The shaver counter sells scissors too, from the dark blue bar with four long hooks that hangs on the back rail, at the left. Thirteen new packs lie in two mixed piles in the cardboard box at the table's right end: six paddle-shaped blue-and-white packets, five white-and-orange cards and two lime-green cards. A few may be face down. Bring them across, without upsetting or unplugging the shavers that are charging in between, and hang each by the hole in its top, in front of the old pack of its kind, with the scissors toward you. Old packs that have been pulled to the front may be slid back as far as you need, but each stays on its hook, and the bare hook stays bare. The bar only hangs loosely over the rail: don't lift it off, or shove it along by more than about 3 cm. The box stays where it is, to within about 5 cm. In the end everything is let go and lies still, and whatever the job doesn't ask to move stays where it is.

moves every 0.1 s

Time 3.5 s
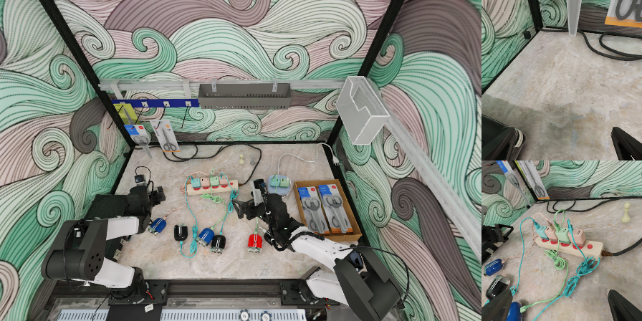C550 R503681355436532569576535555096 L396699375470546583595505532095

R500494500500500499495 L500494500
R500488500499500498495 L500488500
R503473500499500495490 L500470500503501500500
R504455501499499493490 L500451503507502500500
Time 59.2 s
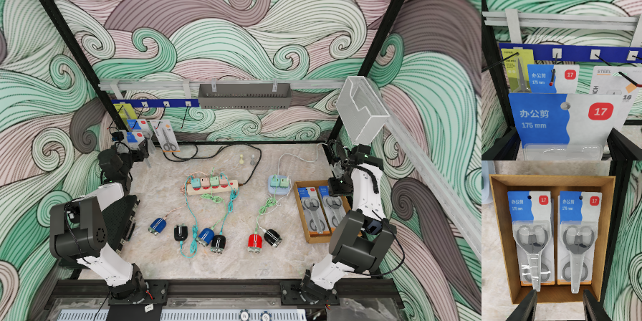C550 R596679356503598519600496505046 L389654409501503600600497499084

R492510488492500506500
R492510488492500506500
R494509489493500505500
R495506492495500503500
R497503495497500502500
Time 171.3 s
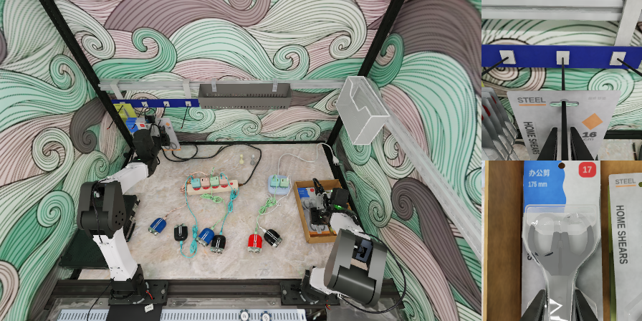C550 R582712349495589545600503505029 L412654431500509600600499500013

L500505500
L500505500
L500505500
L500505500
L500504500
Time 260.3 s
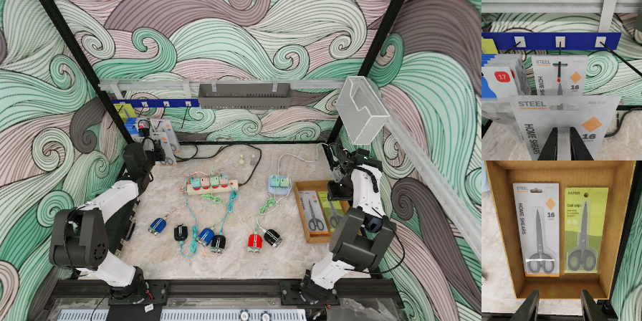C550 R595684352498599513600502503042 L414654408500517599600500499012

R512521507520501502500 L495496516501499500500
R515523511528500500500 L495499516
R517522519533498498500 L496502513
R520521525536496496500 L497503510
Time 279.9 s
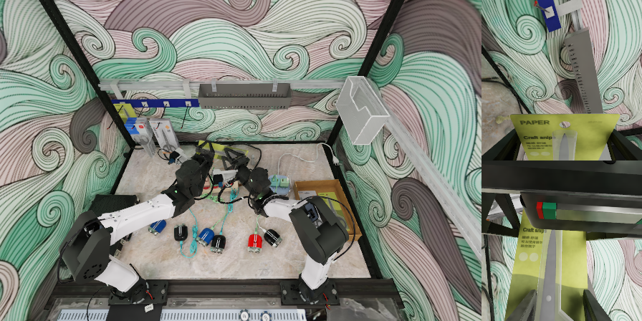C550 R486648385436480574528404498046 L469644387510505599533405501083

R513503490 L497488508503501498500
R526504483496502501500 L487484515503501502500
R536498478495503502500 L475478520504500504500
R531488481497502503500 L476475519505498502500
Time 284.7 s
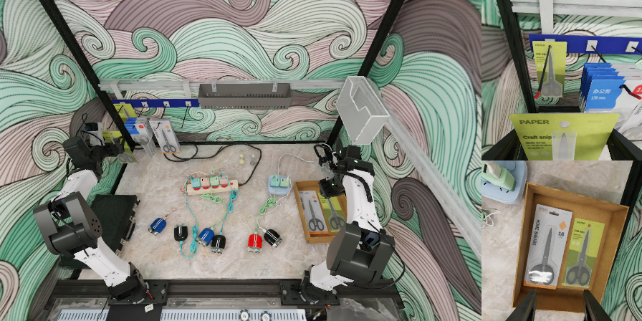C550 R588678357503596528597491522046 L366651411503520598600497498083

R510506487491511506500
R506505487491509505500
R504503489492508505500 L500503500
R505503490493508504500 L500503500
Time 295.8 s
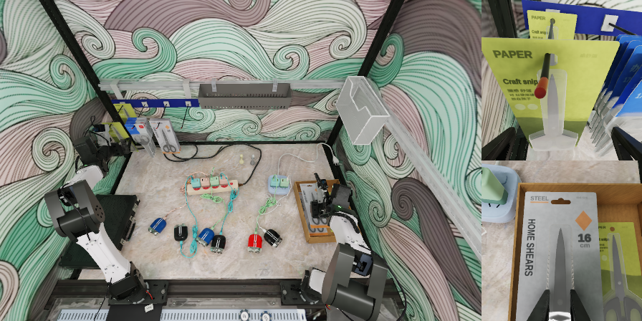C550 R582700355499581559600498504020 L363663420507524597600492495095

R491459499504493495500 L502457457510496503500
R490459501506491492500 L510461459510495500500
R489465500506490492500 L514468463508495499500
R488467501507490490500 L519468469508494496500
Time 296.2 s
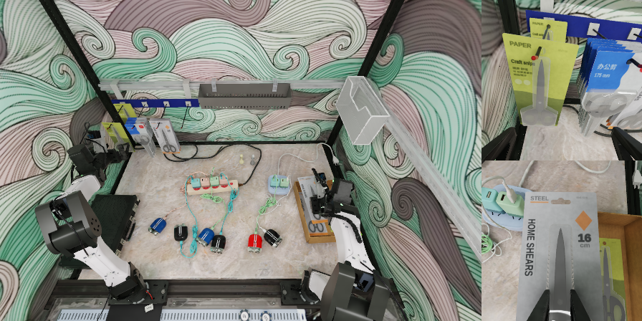C550 R579688356499577564599491512020 L368660408505522597599489497095

R489466502508489490500 L525467475508493494500
R489463504510489489500 L532469476508492492500
R490461505511489488500 L534469477508492491500
R489461506512489488500 L531469476508491490500
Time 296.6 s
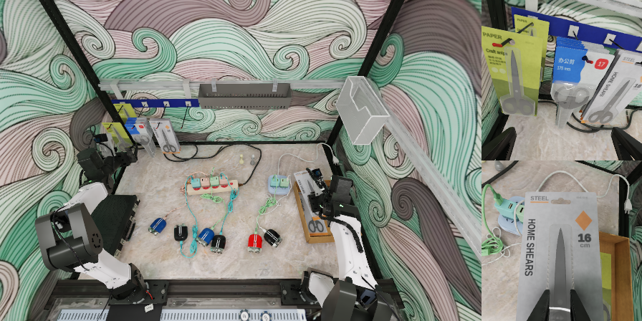C550 R575679357499572569596481522020 L381657401506521598598479498095

R488462506512489488500 L529470477508490490500
R493471504509492491500 L516473482508491493500
R491473505509492491500 L515475483508491492500
R488473506509491491500 L517476481508491491500
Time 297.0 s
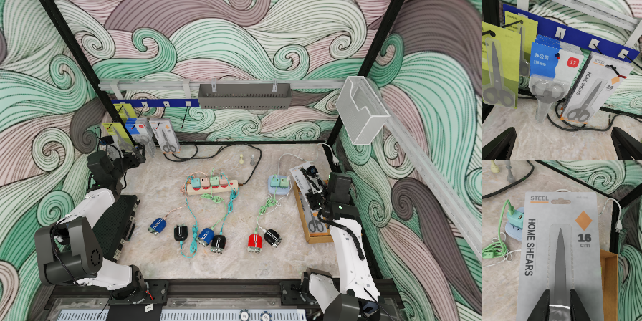C550 R571673358498567574591472529020 L392655397504520598595470502095

R484470508511489490500 L526477477507492489500
R489472507511492492500 L519475482508494492500
R488473508512491492500 L517474482508493491500
R485472510513490492500 L518479481507493489500
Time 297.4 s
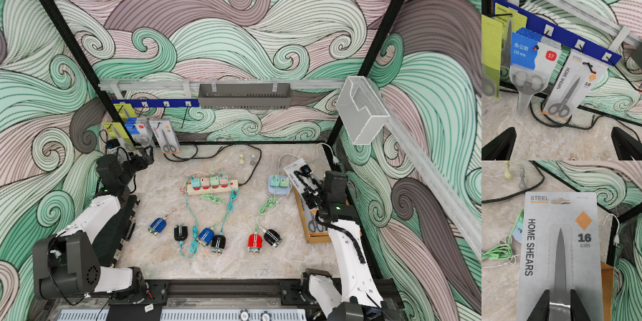C550 R566669359494564577586464536020 L402653392505517598592460502095

R480469512514488491500 L527481477506494487500
R486472510513491493500 L518480482506494491500
R486470511514492492500 L514480482506494490500
R484468512516491492500 L516484481505494488500
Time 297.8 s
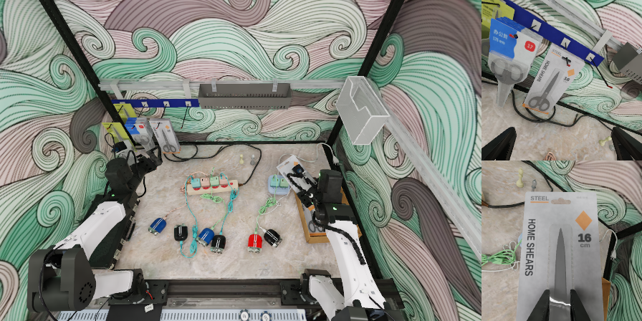C550 R561666361489559580580457543020 L413650388508514599587451500095

R478466513517489492500 L525486477504495486500
R485469511515492494500 L517485481504495489500
R485469511516492494500 L514485481505495489500
R483467512517492493500 L516487481504495487500
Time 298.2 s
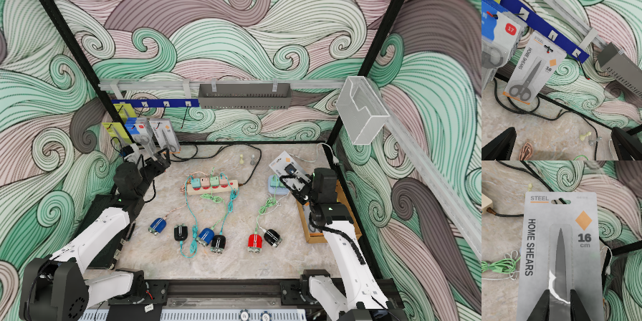C550 R555662363484554583572449547020 L424649383511513599581441498095

R478465513518489492500 L525488478504496485500
R484469511516492494500 L516485482504496488500
R484469512516493494500 L512485483504495488500
R481469513517492494500 L514486482503495486500
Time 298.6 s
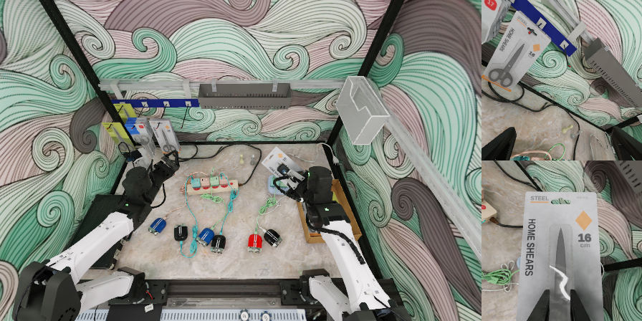C550 R548658365479547586564441548020 L435647379515511598573432496095

R475468514518490494500 L524487478503497484500
R483472512515493495500 L514488483503497488500
R481474512516493495500 L511488485503496487500
R478475513517492495500 L514487486503495485500
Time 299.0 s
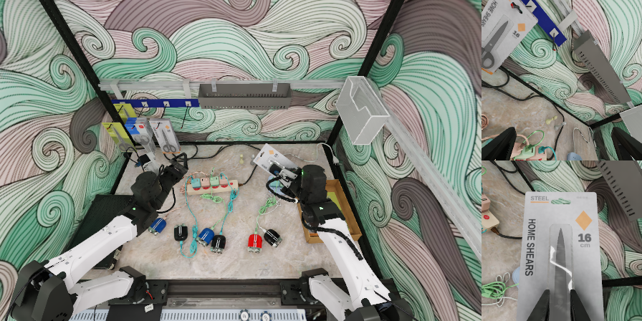C550 R542655367473541587557434549020 L444646374519510598566425494095

R472475514519490495500 L524486484503497483500
R469479515520490495500 L529485489503496481500
R468483515521490495500 L527486497503494480500
R468487514520491495500 L526484502503493479500
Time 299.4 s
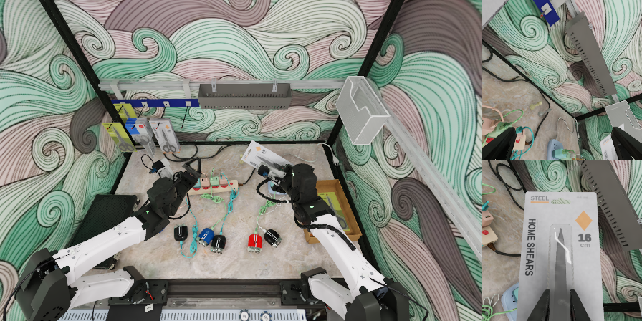C550 R531652371463530588547424546020 L460649370525510596554416495095

R466486515522491495500 L524476509504491478500
R462483516524491495500 L523471515506490477500
R468482514523493496500 L516471516506490480500
R467481514524494497500 L508475516505490483500
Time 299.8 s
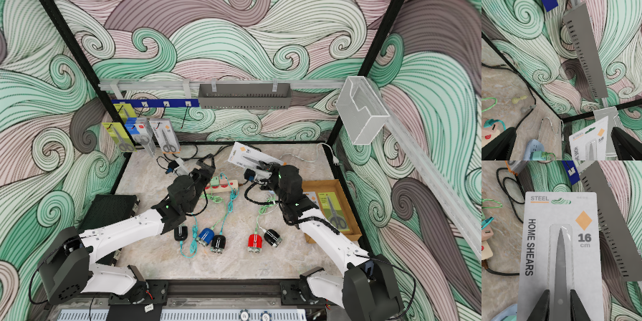C550 R518653375455521587537416539020 L472649373523508597542409498095

R467479514526494498500 L502476516505490486500
R468479512524495499500 L499475516505491488500
R466480512524495499500 L496478514505492491500
R467478511525496500500 L493480512505493494500
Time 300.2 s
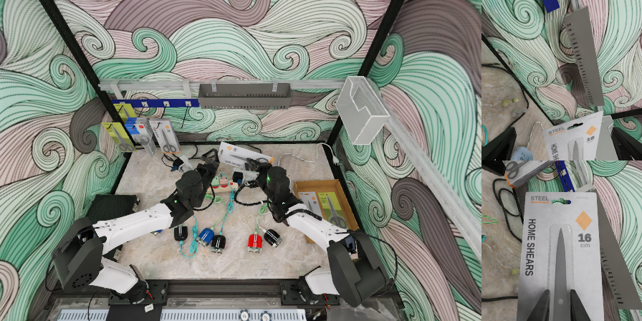C550 R506654380448509585530409529020 L475647378519506598535406499095

R468477511525496501500 L491480511505494495500
R479474508521498502500 L490481509504494495500
R484466507521499503500 L490481507504495496500
R486462506520500504500 L489481506504495496500
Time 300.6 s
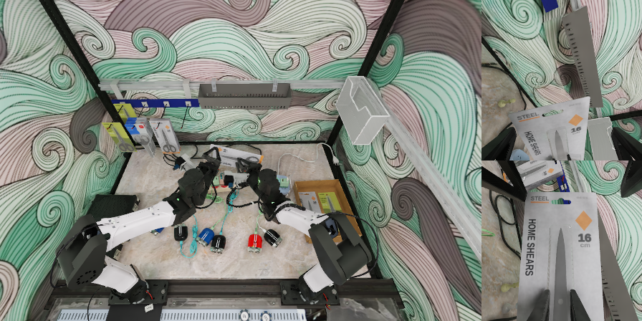C550 R498655382444500583527405519020 L476647379519505598534406499095

R484467506519500504500 L488483506504495497500
R486476505515500503500 L488484506504494497500
R490479504513500503500 L488484506504494497500
R493478503512500503500 L488483506504494497500
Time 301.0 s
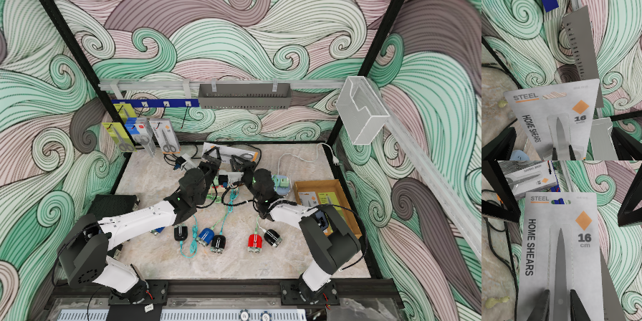C550 R493654384442493581526404511020 L476647380518506598534406499095

R494477503512500504500 L488482506504495496500
R493479502512500503500 L488482506504495496500
R492481502511500503500 L489485505504496497500
R493482501510500503500 L491488503503496498500
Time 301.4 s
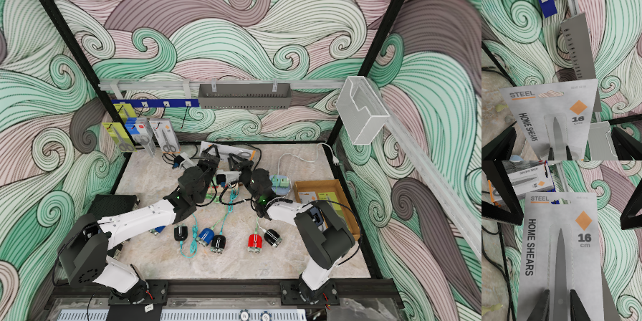C550 R490653385442489581526404506020 L475645381516504599533406499095

R496481500509500503500 L493489502503497498500
R498482499508500503500 L494490502502498498500
R499482498507500503500 L495490501502498498500
R499483498506500503500 L496491501502498498500
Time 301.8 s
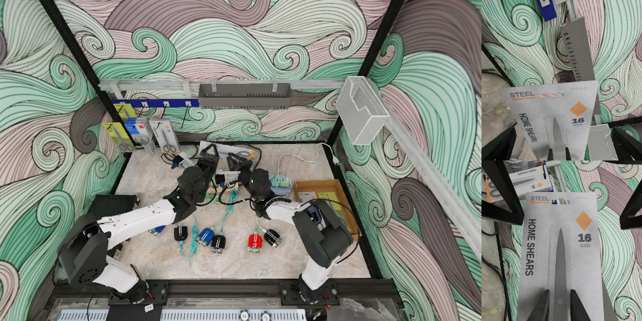C550 R490652386442487580527404504020 L474644381514503599533405498095

R499484499506500503500 L496492501
R500486499505501503500 L497494501
R500490499504500502500 L497497500
R500495499 L498499499
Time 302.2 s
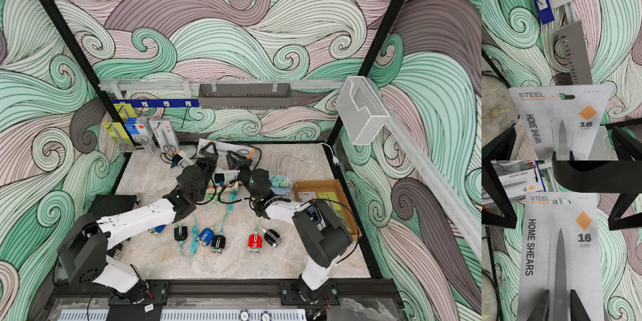C550 R489649385442482579529404500020 L473643382513502599531405497095

hold
hold
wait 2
R500502501
hold
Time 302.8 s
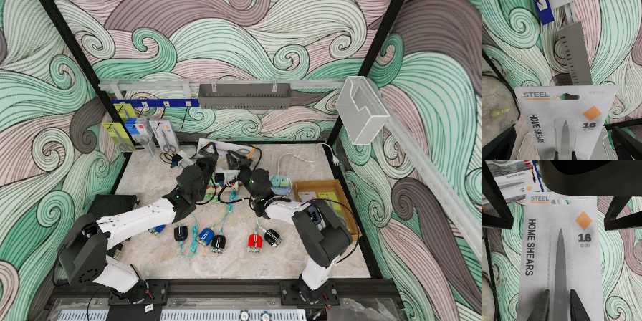C550 R489648385442481579529404499020 L473642382513502599531405497095

R500502501
R500502500
R500502500
R500502500 L500502500
R500502500 L500503500
L500503503500500500495
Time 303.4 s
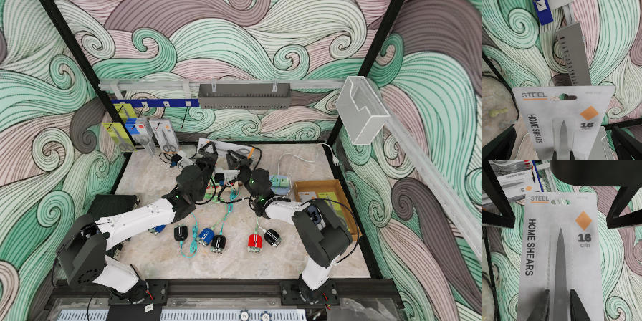C550 R489648385442481579529404498020 L473642382513501599531405497095

L499503506499499500495
R500502500 L500503508499499500490
L500503510499499500490
L502503511499499500490
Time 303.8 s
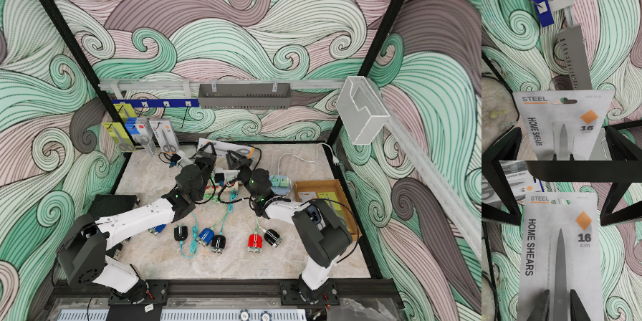C550 R489648385442481579529404499020 L472642382512501599530405497083

L503503511499499500490
L504503509499500501490
L504504508499500501490
L504504507499500501490
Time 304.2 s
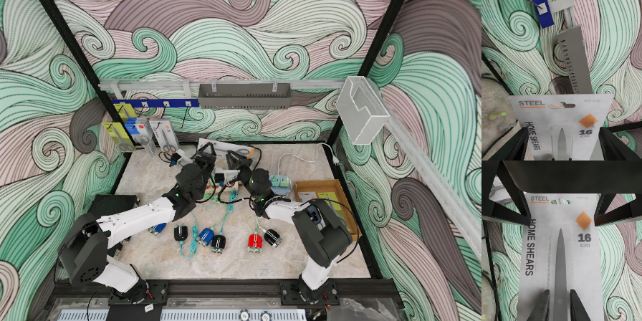C550 R489648385442482579529404499020 L472642383512501599530405497070

L504504507499500501490
L504504507499500501490
L503503505499500501490
L501503503500500501490
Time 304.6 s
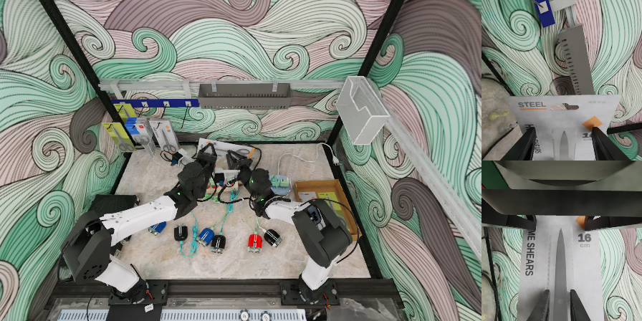C550 R489648385442482580529404499020 L473643385511502599531405498054

L500501501500500500490
L500500501500500500490
L500498500501500500492
hold
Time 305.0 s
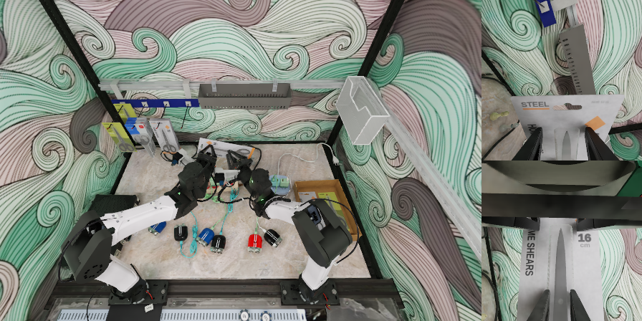C550 R490648386443482580529404499020 L473643385511502599531405499042

hold
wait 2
L500498500501500500495
L500499500500500500495
L500499500500500500490
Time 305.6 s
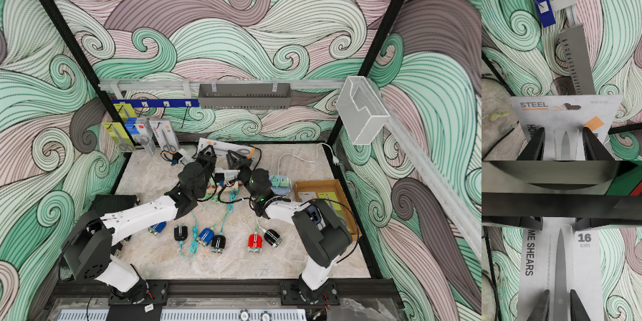C550 R490648386443482580529404499020 L473643385511502599531405498036

L500499500500500500490
L500500500500500500490
L500500500500500500490
L500499500500500500490
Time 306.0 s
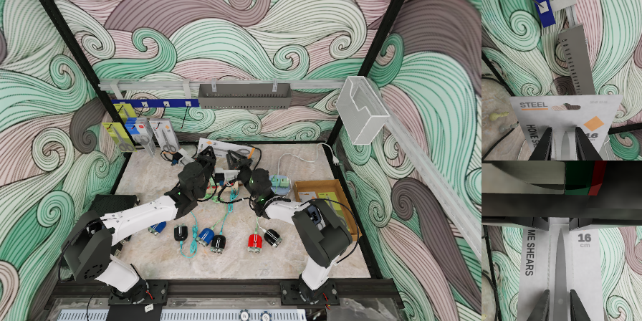C550 R490648386443482580529404499020 L473643385511502599531405498023

L500500500500500500490
L500500500500500500491
L500500500500500500492
L500501500500500500494
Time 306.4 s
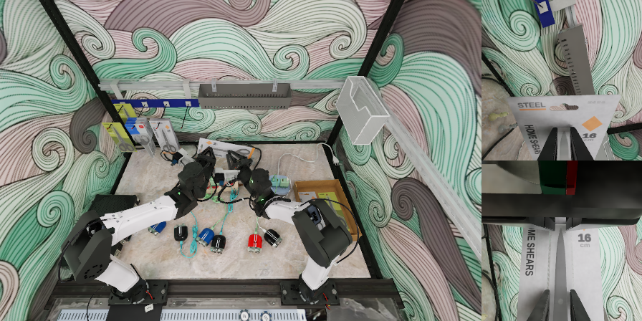C550 R489648386442482580529404499020 L473642385511502599531405498012

L500501500500500500495
L500501500500500500495
L500501500500500500505
hold
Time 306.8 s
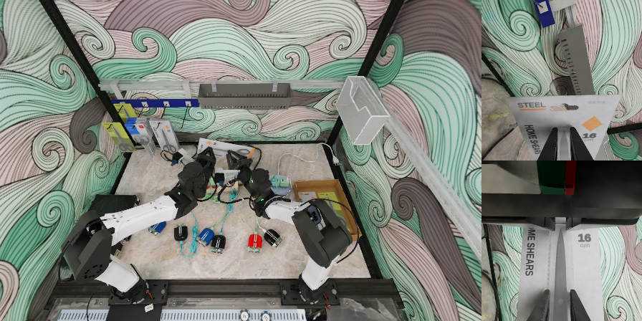C550 R489648386442482580529404499020 L473642385511502599531405498012

hold
hold
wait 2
R501500500500500500527
R501500499500500500527
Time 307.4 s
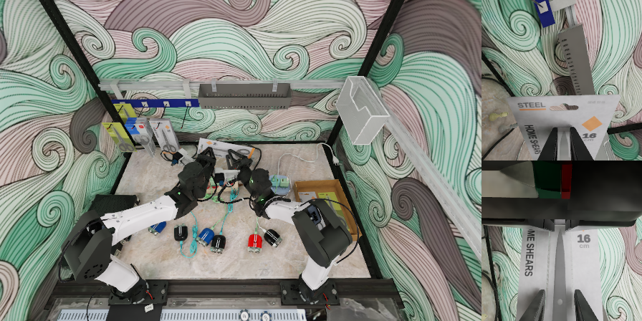C550 R489648385442482580529404499037 L473643385511502599531405498012

R508502494499501500517 L498499504
R515504488 L495496507
R526504482496502500500 L490493512500500503500
R533499479494503501500 L486489516500501507500
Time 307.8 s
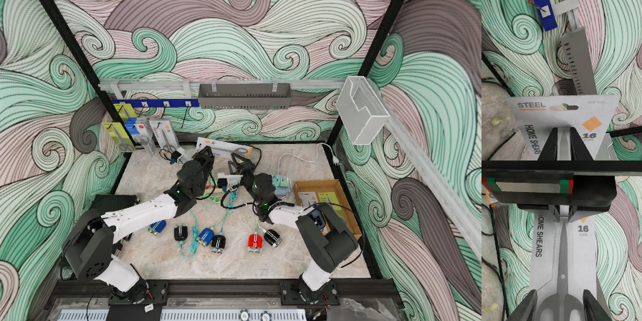C550 R493651381442485580528404502046 L470643388510502600533406499012

R530497486495503502500 L490489512501501507500
R532502490489504501500 L486490510500502512500
R534513492481505499500 L482493508499503517500
R529517495481505498500 L485492506499503515500
